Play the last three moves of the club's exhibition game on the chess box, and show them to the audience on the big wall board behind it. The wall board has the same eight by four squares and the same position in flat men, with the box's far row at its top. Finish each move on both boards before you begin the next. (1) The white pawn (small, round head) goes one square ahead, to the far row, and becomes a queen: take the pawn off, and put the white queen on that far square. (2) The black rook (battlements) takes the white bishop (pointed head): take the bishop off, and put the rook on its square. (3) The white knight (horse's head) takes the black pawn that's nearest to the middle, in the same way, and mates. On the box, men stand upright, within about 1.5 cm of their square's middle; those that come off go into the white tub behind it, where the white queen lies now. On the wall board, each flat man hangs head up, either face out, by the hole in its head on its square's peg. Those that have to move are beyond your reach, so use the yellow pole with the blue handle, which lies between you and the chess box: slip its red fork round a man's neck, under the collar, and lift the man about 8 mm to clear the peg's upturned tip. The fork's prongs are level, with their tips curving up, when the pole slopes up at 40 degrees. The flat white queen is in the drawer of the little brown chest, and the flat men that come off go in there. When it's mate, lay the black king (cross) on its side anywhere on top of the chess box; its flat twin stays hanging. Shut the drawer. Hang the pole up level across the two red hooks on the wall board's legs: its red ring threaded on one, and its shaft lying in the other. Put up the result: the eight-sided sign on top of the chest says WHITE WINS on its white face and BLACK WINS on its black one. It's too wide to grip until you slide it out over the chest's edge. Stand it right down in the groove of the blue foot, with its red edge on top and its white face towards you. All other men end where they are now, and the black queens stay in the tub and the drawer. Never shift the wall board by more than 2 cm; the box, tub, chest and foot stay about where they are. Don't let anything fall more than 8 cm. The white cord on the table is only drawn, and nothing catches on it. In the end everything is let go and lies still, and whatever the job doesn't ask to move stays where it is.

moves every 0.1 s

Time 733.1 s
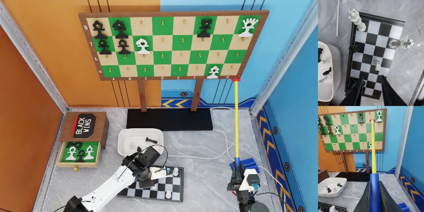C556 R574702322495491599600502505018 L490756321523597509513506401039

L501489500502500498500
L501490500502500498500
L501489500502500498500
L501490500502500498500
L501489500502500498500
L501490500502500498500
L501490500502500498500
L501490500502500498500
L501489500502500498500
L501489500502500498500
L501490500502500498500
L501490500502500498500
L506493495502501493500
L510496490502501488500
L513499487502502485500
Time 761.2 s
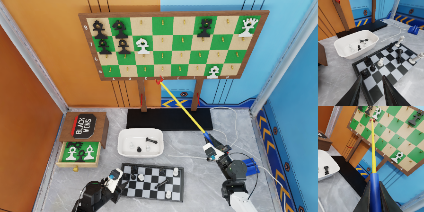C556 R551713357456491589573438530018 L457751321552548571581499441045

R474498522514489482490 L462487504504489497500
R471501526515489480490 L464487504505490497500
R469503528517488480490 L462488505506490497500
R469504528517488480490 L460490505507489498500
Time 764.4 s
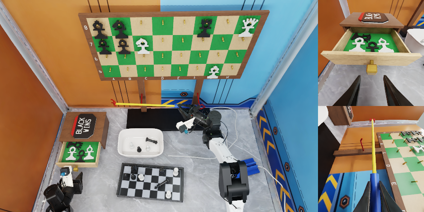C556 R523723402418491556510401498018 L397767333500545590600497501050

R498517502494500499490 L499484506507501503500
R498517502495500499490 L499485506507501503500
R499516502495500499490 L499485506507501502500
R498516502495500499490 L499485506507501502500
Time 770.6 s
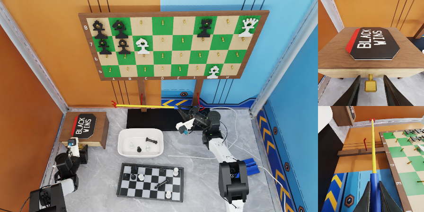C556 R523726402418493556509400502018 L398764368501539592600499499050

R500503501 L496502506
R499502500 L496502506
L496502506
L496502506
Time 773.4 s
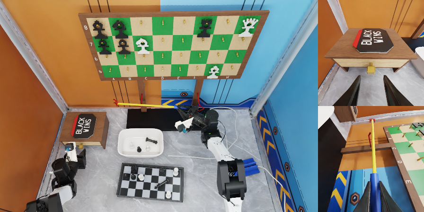C556 R523732406420497559508401506018 L397761360500539592600499501050

R497488500505499499490 L500496495
R497488500505499499490 L500495496501501501500
R497488500505499499490 L500494496
R497488500505499499490 L500494496
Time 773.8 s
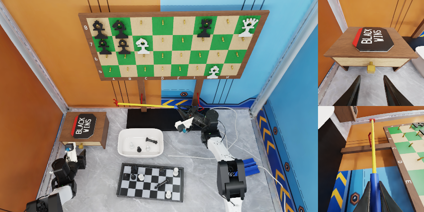C556 R523732406420497559508401506018 L397761360500540592600498501050

R497488500505499499490 L500494496
R497489500505499499490 L500494496
R498492500504499499490 L500493496
R498496499 L500494496
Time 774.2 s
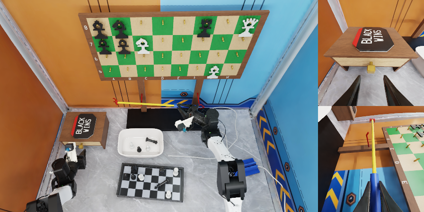C556 R523729407420496559507400503018 L397761360500540592600498501050

R498498499 L500494496
R498498499 L500493496
R498498499 L500494496
R498498499 L500494496
R498499499 L500494496
R498499499 L500494496
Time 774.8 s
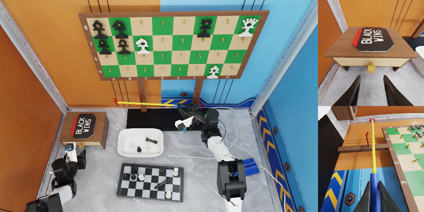C556 R523729407420495559507400502018 L397761360500540592600499501050

R498500499 L500494496
L500495496
L500498496
L501502497
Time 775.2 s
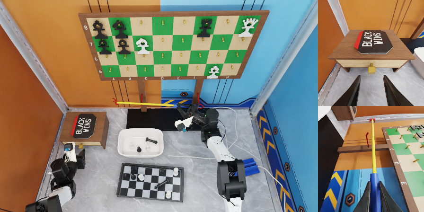C556 R522729407419495559507400502018 L397759360500538592600500500050

L501503497
L501503498
L501503498
L501503498
L501503498
L501503498
L501502498
L501502498
L501502498
R500500503 L500502498
R500500506 L500502498
R500501509 L500502499
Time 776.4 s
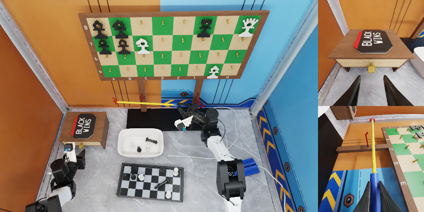C556 R522728408419494559507400500018 L397759360500539592600500500050

R500503509 L501502499
R500504506 L501502499
R500504506 L501502499
R501504507 L501501499
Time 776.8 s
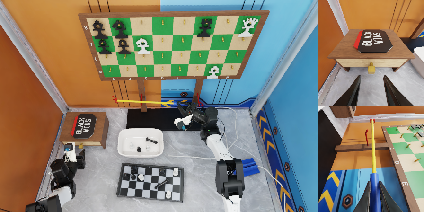C556 R522728410419494559507400500018 L397759360500539592600500500050

R501503506 L501501499
R501504504 L501502499
R501504502 L501502499
R501503501 L501502499
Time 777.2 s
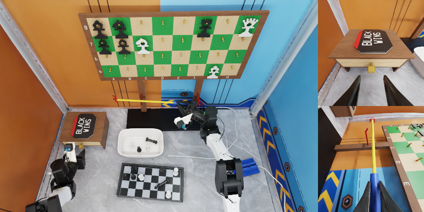C556 R522729411419494559507400500018 L397759360500539592600500500050

R501502501 L501501499
R501502501
R501502501
R501502501
R501502501
R501502501
R501502500
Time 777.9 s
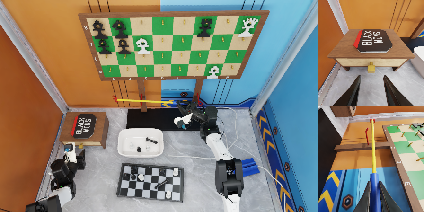C556 R522729411419495559507400501018 L397760359500539592600499500050

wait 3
R501502503
R502504506
R502503506
R502506505
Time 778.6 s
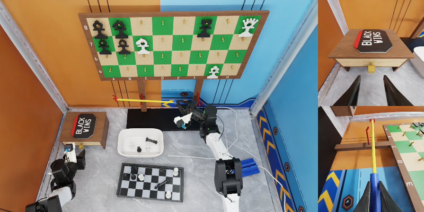C556 R522730413419495559507400501018 L397760359500539592600499500050

R501507504
R501504503
R501505503
R501506503
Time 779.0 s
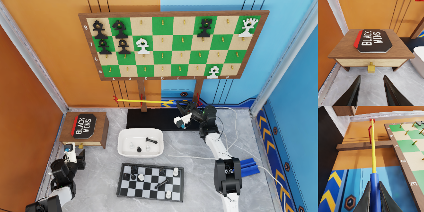C556 R522732413419496559507400502018 L397760359500539592600499500050

R502504503500500499490
R502502502
R502499501
R501499501
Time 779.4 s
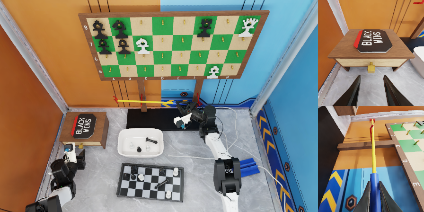C556 R522733414419496559506400502018 L397760359500539592600499500050

R502499501
R502499501
R502499500
hold
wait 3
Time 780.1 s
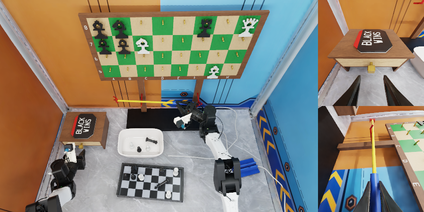C556 R521733414419496559506400502018 L397760359500539592600499500050

R501500500500500500540
R500500500500500500540
R500499500500500500540
R500499500500500500529
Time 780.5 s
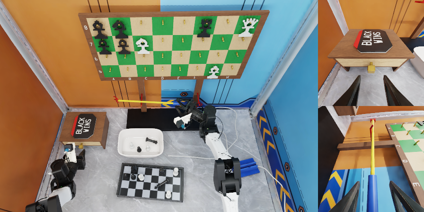C556 R521733414419496559506400502068 L397760359500539592600499500050

R501499500500500500524
R501499500500500500510
R500500500
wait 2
R504498487
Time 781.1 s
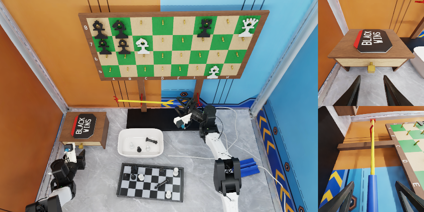C556 R521733414419496558506400502084 L397760359500539592600499500050

R508497474501499500500
R511493461 L498489508500499501500
R513475456505499500500 L497477516
R513462465508500501500 L496473519
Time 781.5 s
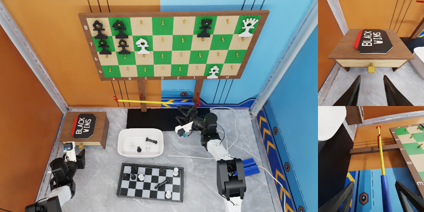C556 R523739403418501557505401509084 L397757361501540592600499500050

R514461464508500501500 L496465523500498502500
R514470461506501502500 L498468522497498501500
R515481455501501502500 L498469523495498501500
R511484467 L497479516495498500500
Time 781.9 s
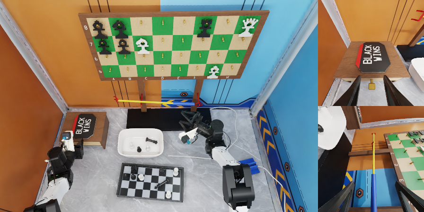C556 R527733391418499558506400506084 L397746369500539592600501499050

R512482474497503504500 L498482518494497500500
R514484477492506505500 L498483523491497499500
R516489476487508506500 L499478529492498500500
R517489478485509507491 L498483536491498500495
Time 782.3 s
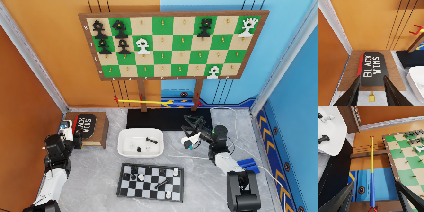C556 R529730383420500560509401511083 L397734377500540592600502499049

R518493482483511507491 L498499536487497499495
R519499483481511507494 L498509537485497498500
R519502482479512508500 L498517538485497499500
R520503480478512508500 L498523539485497499500
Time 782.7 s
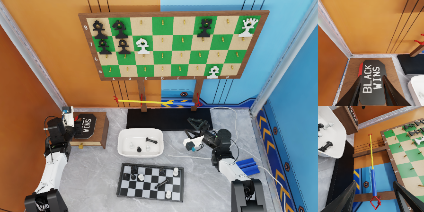C556 R533728378425504566515404524075 L398731390500548588600501499046

R518502481480511508500 L498527534487497499500
R519502478479512509500 L499530529488497500495
R521503475477513510500 L498529525489497500495
R523505471474515510500 L498524516491498499500
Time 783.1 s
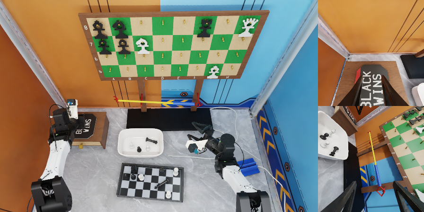C556 R537727371430511571525411537075 L398736399500556583600501499041

R523504470474516511500 L498521506493499499500
R523505469473516511490 L499518499494499499500
R524510468472516511490 L498514501496499499500
R524513468471517511494 L498512502497499499500
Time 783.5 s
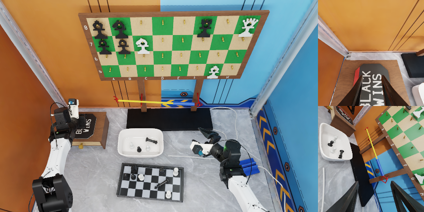C556 R542723362439519577538422550066 L398739399501559581600500499041

R524515467471518512500 L498510503
R524516466471518512500 L499510504
R524517465471518512500 L499510504
R524512467473519511500 L498509504
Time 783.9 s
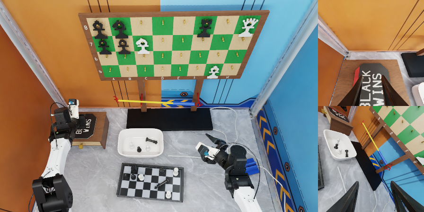C556 R548721353448530580553437557065 L398739399501560580600500499041

R524507467475519511500 L498509504
R524508466475519511490 L498509504
R524509465475520511490 L498509504
R524508465475520511494 L498509504
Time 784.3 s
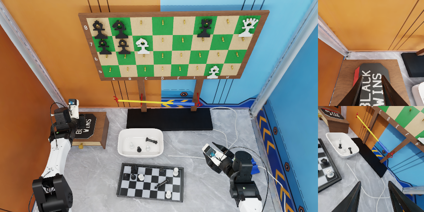C556 R554721344458541581567455559056 L398739399501560580600500499041

R523507464476521511500 L498508504
R524506464476521510500 L499506503
R524506462476522510500 L499502502
R524506461477522510500 L499498501
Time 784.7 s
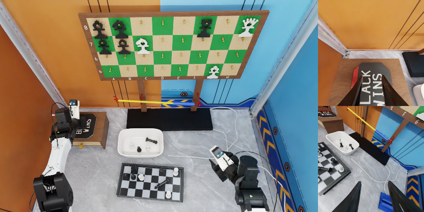C556 R559720335468553578580472552055 L398742399501561579600499499041

R524507460477522509500 L499497501
R523508459478522509500 L499497501
R522508461479522508500 L499497501
R517508468483517506500 L499497501
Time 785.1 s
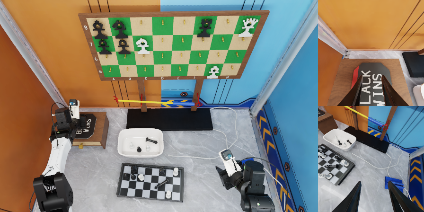C556 R565720325477564573591486540055 L398742399501561579600499499041

R515507471485515505493 L500497501
R513507474487514505493 L500497501
R512505476488513504500 L499497501
R511503478490512504500 L499497501
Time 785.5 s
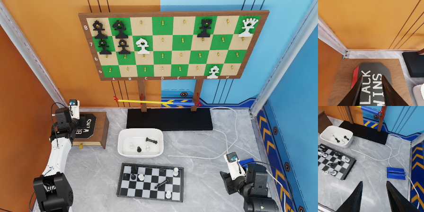C556 R568721320482572567595494531049 L398742399501561579600499499041

R509502483493509503500 L499497501
R508502484494508502500 L499498501
R507502485494508502500 L499497501
R507500485494508502500 L499497501
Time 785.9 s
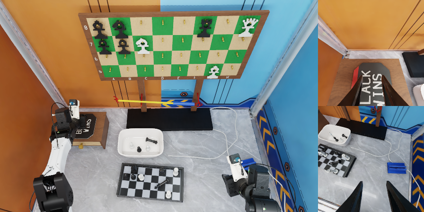C556 R570721317484575564597498526049 L398742399501561579600499499041

R507499486495508502500 L499498501
R506501489496506501500 L499498501
R504503492496504501500 L500498501
R503503493497503501500 L500498501
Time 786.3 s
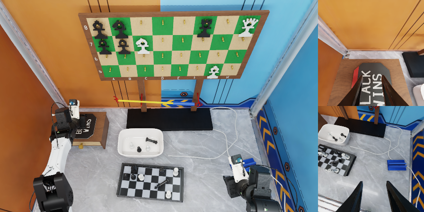C556 R570721315486577563597499523049 L398742399501561579600499499041

R503502494498503501500 L499498501
R502501495498503501500 L499498501
R502501495499503500500 L499498501
R502501495499503500500
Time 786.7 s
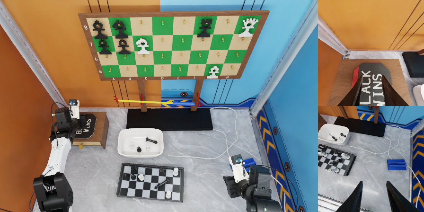C556 R571721315486577562597500523049 L398742399501561579600499499041

R502501495 L499499501
R502501495
R502501495
R502501496
